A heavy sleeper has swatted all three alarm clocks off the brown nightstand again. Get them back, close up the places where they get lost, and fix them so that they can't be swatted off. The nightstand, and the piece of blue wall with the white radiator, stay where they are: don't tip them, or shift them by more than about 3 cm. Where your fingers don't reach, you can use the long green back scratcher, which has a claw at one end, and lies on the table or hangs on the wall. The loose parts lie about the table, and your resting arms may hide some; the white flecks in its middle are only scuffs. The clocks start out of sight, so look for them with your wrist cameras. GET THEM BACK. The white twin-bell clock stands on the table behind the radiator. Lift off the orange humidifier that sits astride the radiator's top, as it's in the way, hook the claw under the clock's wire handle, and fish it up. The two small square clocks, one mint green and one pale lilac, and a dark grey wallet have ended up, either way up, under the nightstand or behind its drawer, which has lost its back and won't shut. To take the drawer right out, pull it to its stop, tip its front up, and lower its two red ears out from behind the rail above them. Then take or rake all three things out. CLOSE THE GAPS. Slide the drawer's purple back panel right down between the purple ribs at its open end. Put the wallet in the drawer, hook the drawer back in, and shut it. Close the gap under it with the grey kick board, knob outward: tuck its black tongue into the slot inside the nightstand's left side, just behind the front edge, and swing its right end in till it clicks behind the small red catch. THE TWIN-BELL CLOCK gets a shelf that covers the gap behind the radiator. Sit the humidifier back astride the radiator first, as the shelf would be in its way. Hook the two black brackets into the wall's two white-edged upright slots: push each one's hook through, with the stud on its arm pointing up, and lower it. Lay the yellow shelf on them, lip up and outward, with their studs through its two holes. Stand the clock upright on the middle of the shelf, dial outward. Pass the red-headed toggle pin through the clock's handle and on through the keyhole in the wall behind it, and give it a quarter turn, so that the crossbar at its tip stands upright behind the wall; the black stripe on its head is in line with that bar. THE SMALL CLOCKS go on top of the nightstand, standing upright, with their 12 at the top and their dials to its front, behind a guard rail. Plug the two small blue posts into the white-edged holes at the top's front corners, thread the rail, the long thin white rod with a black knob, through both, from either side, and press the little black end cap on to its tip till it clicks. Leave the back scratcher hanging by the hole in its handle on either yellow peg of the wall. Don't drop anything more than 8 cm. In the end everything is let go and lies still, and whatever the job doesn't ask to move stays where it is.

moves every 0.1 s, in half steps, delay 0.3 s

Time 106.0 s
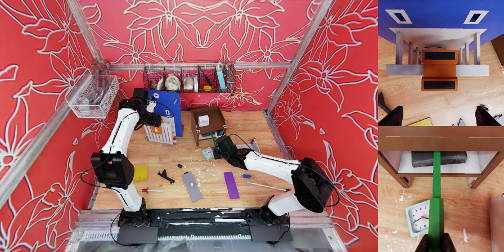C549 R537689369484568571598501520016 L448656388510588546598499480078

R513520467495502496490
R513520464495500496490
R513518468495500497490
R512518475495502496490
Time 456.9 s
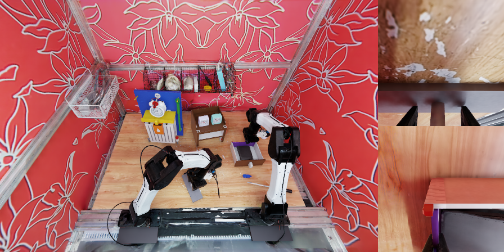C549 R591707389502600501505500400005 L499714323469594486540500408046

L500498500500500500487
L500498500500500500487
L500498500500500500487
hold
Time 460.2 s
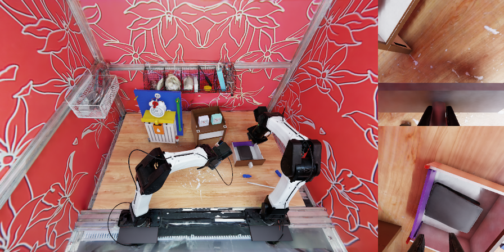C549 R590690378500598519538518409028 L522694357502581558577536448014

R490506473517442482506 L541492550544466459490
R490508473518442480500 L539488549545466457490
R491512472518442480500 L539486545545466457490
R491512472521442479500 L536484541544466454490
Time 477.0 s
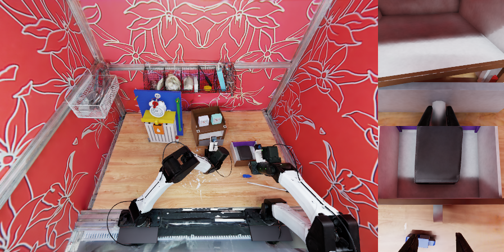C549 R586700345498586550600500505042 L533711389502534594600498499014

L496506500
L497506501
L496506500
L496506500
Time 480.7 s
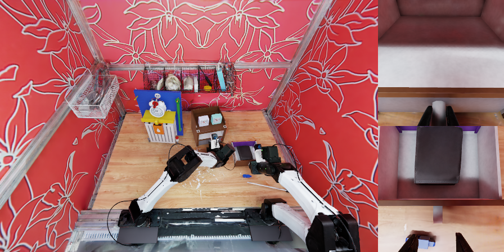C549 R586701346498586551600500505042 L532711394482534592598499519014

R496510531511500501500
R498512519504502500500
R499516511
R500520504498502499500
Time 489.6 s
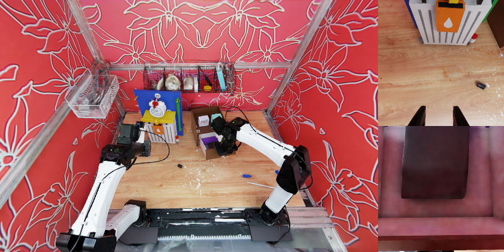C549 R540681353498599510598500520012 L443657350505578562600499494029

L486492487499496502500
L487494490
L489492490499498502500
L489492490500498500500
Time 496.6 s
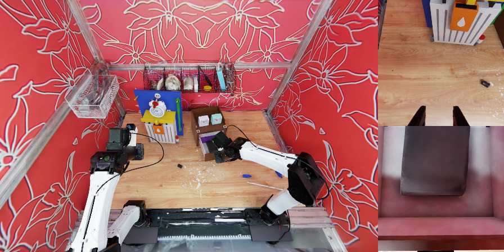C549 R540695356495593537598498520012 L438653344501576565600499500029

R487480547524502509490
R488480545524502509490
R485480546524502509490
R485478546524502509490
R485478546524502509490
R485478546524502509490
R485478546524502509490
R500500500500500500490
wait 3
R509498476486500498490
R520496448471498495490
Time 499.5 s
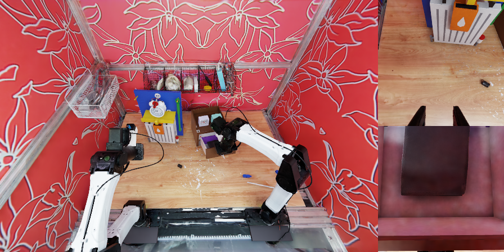C549 R540682355498599513598499519012 L438653344501576565600499500029

hold
hold
hold
R501496503498500499490
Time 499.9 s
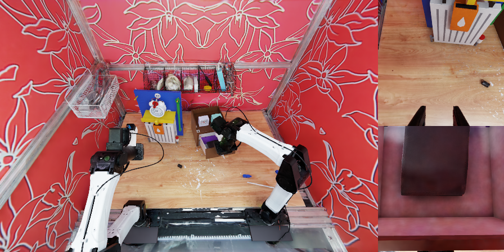C549 R540682355498599512598500519012 L438653344501576565600499500029

R501496507495498497490
R499496513
R499502517495500496490
R502508514494502495490
R500506518495502496490
R501502516
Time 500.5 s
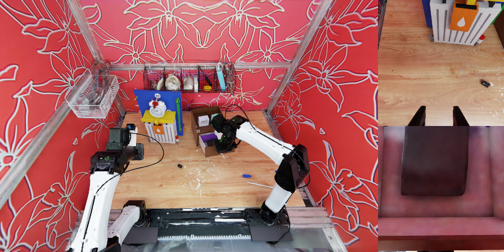C549 R539680356497599512598501520012 L438653344501576565600499500029

R502498514
R500492518503502499490
R497488525508504502490
R496490518508504502490
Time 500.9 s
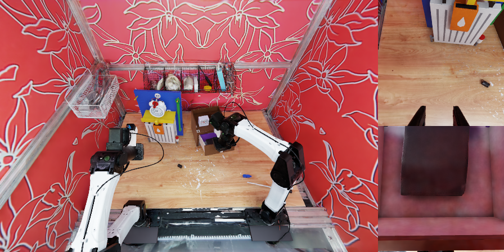C549 R539679358498599511598500520012 L438653344501576565600499500029

R498490510510502502490
R499490506510502502490
R499490506510502502490
R501490507510502502490
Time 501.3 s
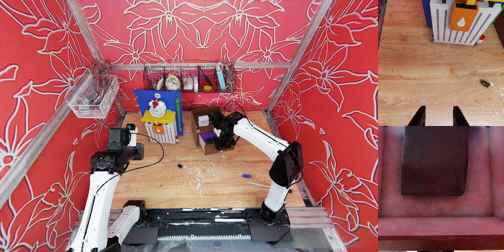C549 R539678359499599510598499520012 L438653344501576565600499500029

R501490507510502502490
R501490507510502502490
R501490507510502502490
R501490507510502502490
R501490507510502502490
R501490507508502502490
R501488507508502502490
R501488507505502503490
R501490507505502503490
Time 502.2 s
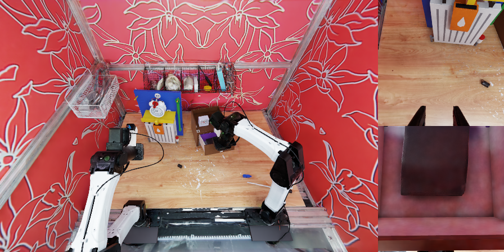C549 R539679359499599511598499520012 L438653344501576565600499500029

R499490506
R498492504
R498494504
R500496504
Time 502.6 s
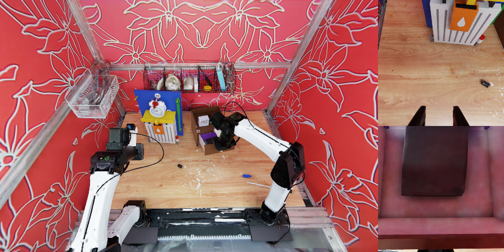C549 R539678359498599512598499520012 L438653344501576565600499500029

R498498504
hold
hold
hold
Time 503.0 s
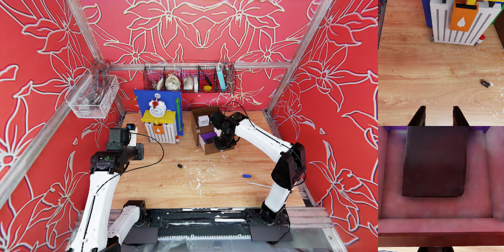C549 R539677359498599514598500520012 L438653344501576565600499500029

hold
R495502511506502501490
R492504521514502502490
R492508521516502503490
R494514517516502503490
R494514517516502503490
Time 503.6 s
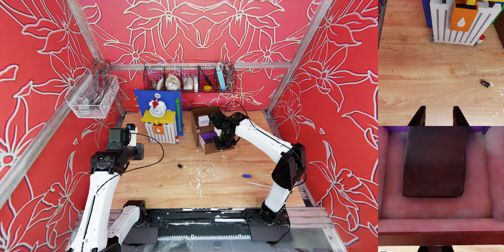C549 R539677360497599515598500519012 L438653344501576565600499500029

R494514517516502503490
R494514517518502504490
R494514517518502504490
R494514517518502504490
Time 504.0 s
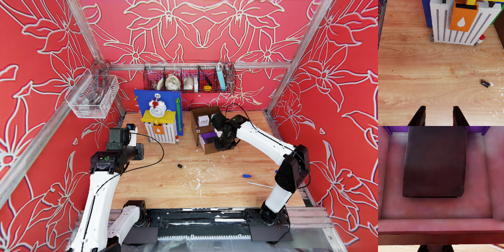C549 R539678359497598519598500519012 L438653344501576565600499500029

R494512517518502504490
R496512514514500502490
R498512510511500501490
R500512504508500502490
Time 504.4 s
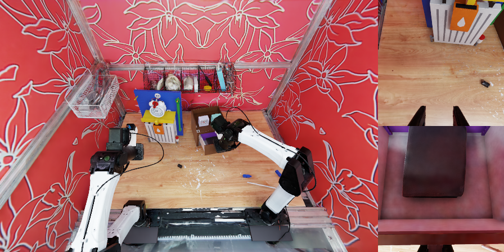C549 R539680359496597525598500519012 L438653344501576565600499500029

R501514503506500501490
R501512503
R500510504
R500508504
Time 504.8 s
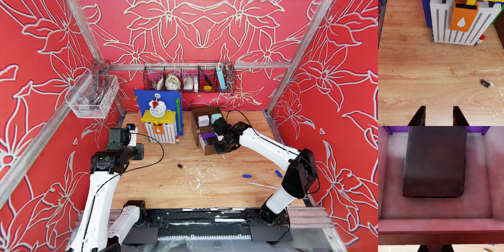C549 R539681359495596528598500519012 L438653344501576565600499500029

R500508504
R500508504
R500508504
R500508504
R500508504
R500506504
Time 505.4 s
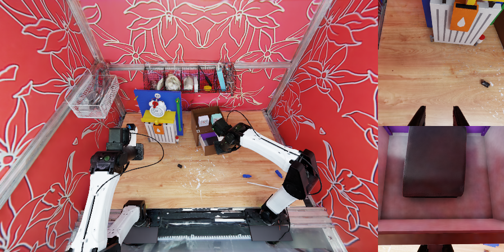C549 R539681359494596529598500519012 L438653344501576565600499500029

R498506504
R499506502
R499504502
R499504502
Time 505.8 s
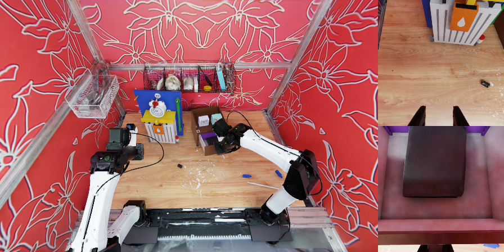C549 R539682359494595530598500519012 L438653344501576565600499500029

R498504499
hold
hold
hold
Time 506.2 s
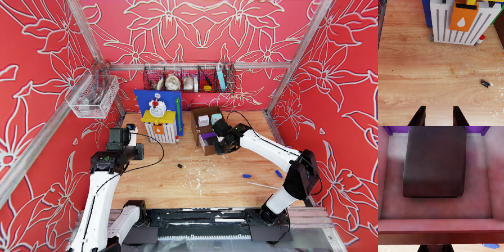C549 R539682359495595530598500519012 L438653344501576565600499500029

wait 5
R498500508504500500490
R496498514510502502490
R496500514512502503490
R497500512514502504490
R498498508514500504490
R501494503512500503490
R501490503514500504490
R497488505515500505490
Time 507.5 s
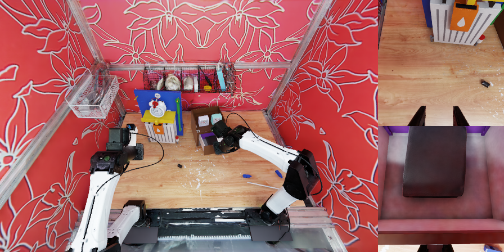C549 R538684361494594534598500518012 L438653344501576565600499500029

R497492505517500506490
R499494506519500507490
R498492510521500508490
R495492511521498508490
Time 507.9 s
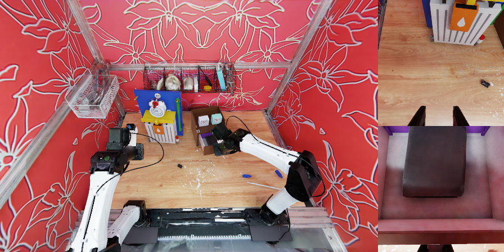C549 R538686361493592539598500518012 L438653344501576565600499500029

R495492515523498507490
R493494519523498507490
R496496514520498505490
R498494508514498504490
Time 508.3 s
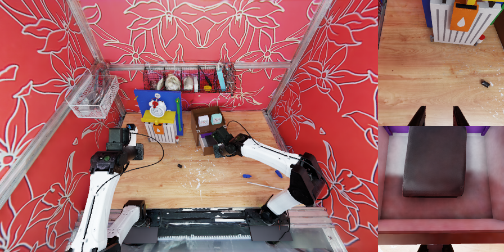C549 R538688362492589545598500518012 L438653344501576565600499500029

R502494501508498502490
R503496495
R506500492
R507504490
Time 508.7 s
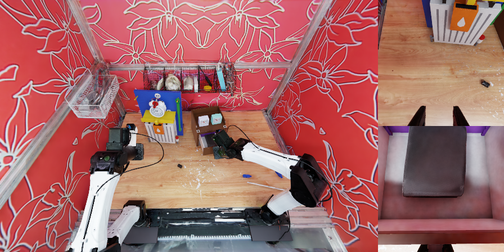C549 R538690363491585551598500518012 L438653344501576565600499500029

R507500490
R507498490
R507496490
R508496488
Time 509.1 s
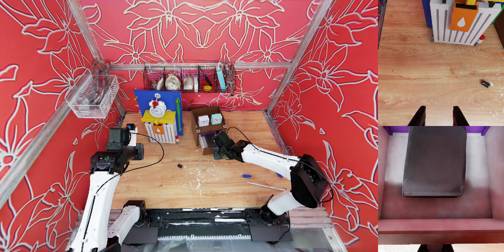C549 R538691363490584553598501518012 L438653344501576565600499500029

R508496488
R508496488
R507496490
R504496491
R503498495
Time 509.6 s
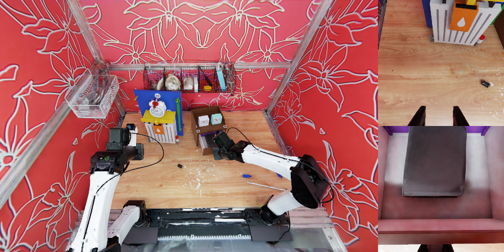C549 R538692363490584553598501518012 L438653344501576565600499500029

R502500496
hold
hold
R497508516504500500490
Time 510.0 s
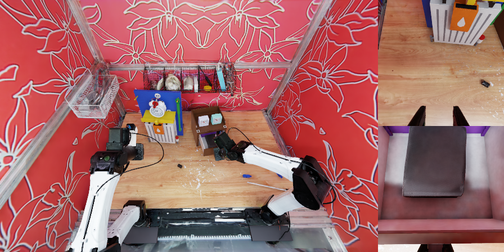C549 R538691362490584553598500519012 L438653344501576565600499500029

R495516533511500501490
R487516560511500501490
R482514585511500501490
R478510604508500502490
R477504606
R483502578
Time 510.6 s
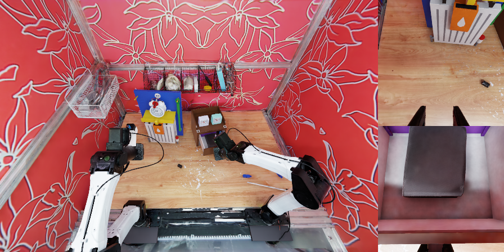C549 R538692363489583554598500519012 L438653344501576565600499500029

R486504568
R486504562
R485504566
R485504559
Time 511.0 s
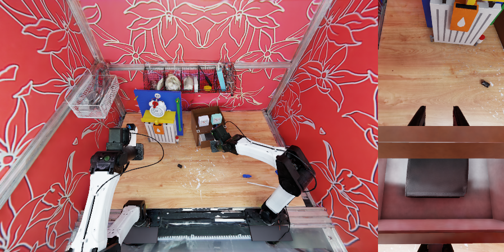C549 R535693377490582557598500519012 L438653344501576565600499500029

R488506550
R490506546
R489506541
R491506538
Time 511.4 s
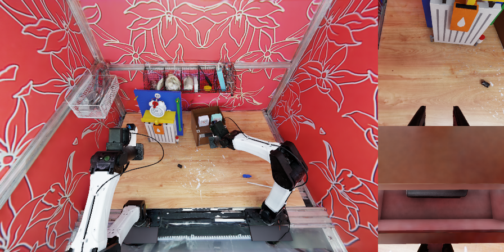C549 R534692384490582557598500519012 L438653344501576565600499500029

R492506536
R492506536
R490506540
R490506535
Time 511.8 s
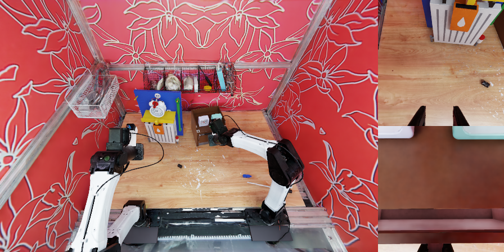C549 R533692387490582557598500519012 L438653344501576565600499500029

R493506530
R493508523
R494508522
R494508522
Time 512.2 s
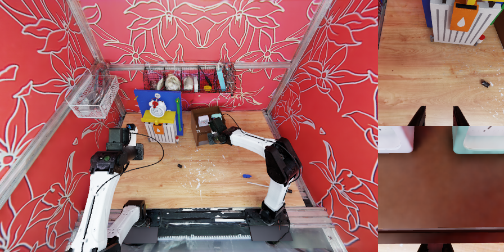C549 R533692389490582557598500519012 L438653344501576565600499500029

R494508522
R493508519
R494506513
R495506511
R494506513
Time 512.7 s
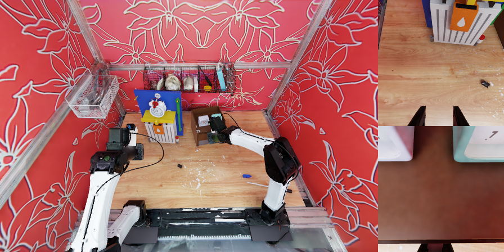C549 R533692390490582557598499519012 L438653344501576565600499500029

R495506511
R494506513
R494506513
R494506513
R494506513
R495506511
R494506513
R496502505
R496498498500500500490
R496498498500500500517
R496498498500500500517
R496500498500500500514
R502508492
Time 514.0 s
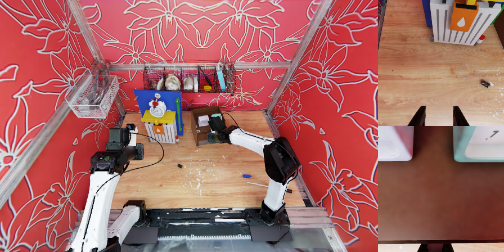C549 R533692390490582556598499519012 L438653344501576565600499500029

R502508492
R502508492
R512474461502494496500
R522440429507486494500
R533456416501478483505
R537488416489472471505
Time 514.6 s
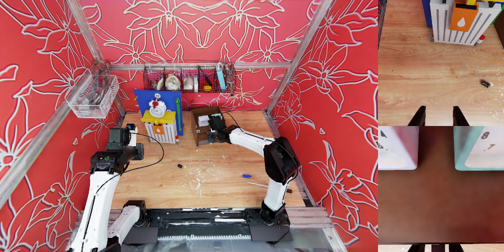C549 R532691391489581558598500519027 L438653344501576565600499500029

R539542421476466458505
R547584414461464446500
R552588407457462445500
R552580407458462447500
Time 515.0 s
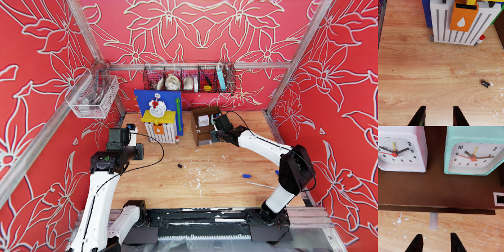C549 R535679386487576564597495524032 L438653344501576565600499500029

R554576404458460449500
R556570400456460448500
R556562400455458450505
R557556401456458453505
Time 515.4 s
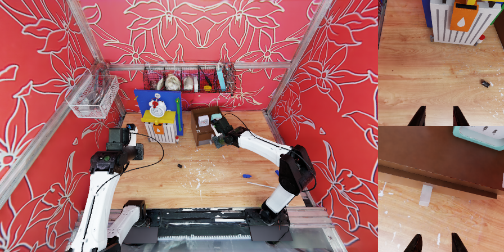C549 R540685380495583556591481537033 L438653344501576565600499500029

R559554397453456454500
R561552394452456456500
R561544394452456456500
R563540395452458457500
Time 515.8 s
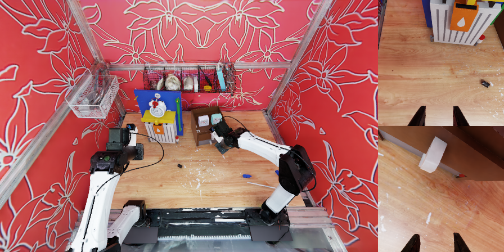C549 R546691372505590544577468556038 L438653344501576565600499500029

R563534395451458459500
R564530393450456461500
R564528391447456462505
R564524391447456462505
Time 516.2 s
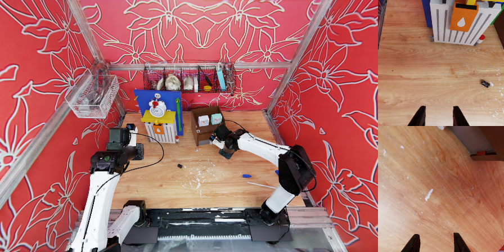C549 R552696364514593533559465573038 L438653344501576565600499500029

R564522391444456463500
R564520391444456465500
R563520395445456467500
R558520399446458470500
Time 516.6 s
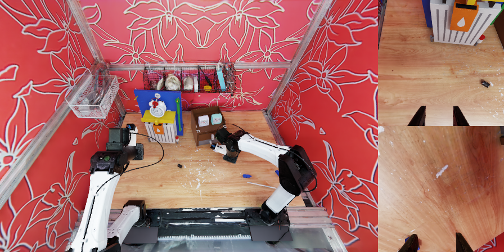C549 R558698357523595523540469586042 L438653344501576565600499500029

R548516412454468476500
R543516418459476479500
R541518422462484482500
R539518421464486483500
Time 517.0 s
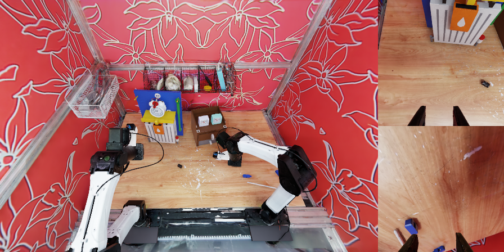C549 R563700350530594515521479595042 L438653344501576565600499500029

R539518421464488483500
R538518423466490484500
R537516425466490484500
R536516424466490484500
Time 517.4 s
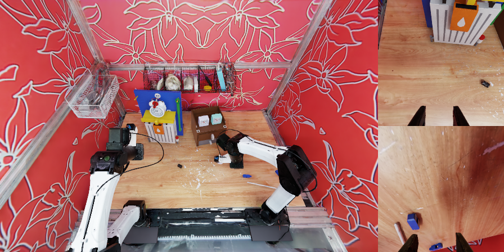C549 R564702348533594512514483598042 L438653344501576565600499500029

R533512429467492487500
R530510432468494487500
R529508434470494488500
R528508436470496488500
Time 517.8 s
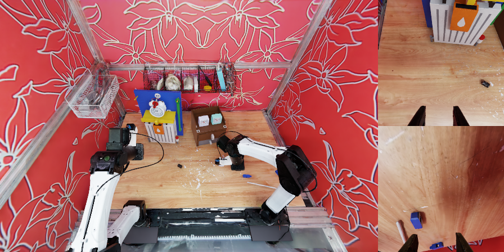C549 R566704346535593510511486598042 L438653344501576565600499500029

R529508434470496488500
R528508436470496488500
R525506441472496489500
R518500453477498492500
